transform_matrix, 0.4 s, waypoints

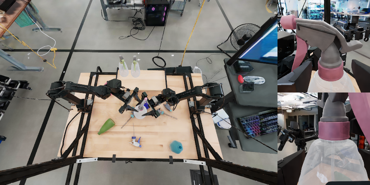R -69 3 264, -51 85 14, 86 51 2, 68. L -62 9 302, -53 -84 -7, -84 54 1, 49. Camera -253 8 928, 42 1 -91, 1 -100 0
right matrix: 0.057 0.858 -0.510 -0.069 -0.126 0.513 0.849 0.003 0.990 0.016 0.137 0.264; gripper: 0.068
left matrix: -0.029 -0.845 -0.535 -0.062 -0.067 0.535 -0.842 0.009 0.997 0.012 -0.072 0.302; gripper: 0.049

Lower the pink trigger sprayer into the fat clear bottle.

right matrix: 0.038 0.968 -0.246 -0.068 -0.128 0.249 0.960 0.006 0.991 -0.005 0.133 0.261; gripper: 0.031
left matrix: -0.013 -0.945 -0.327 -0.058 -0.066 0.327 -0.943 0.026 0.998 0.009 -0.067 0.306
